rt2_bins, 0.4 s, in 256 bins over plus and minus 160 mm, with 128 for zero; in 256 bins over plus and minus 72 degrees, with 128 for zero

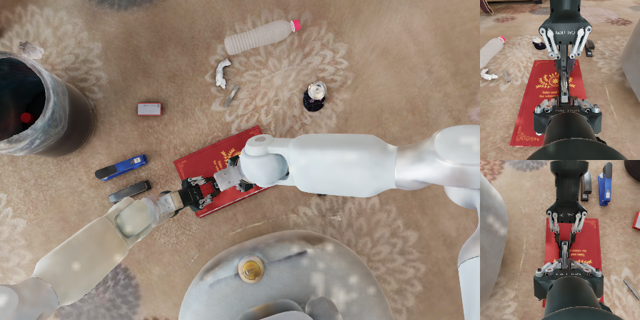R 359 -16 103, -3 25 -97, 99 10 0, 17. L 356 26 66, 6 -70 -71, -100 -8 0, 31. Camera 333 -23 1120, 7 -3 -100, -31 -95 1

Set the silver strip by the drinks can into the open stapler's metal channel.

0 130 116 179 134 129 128 215 128 128 128 128 128 128 255
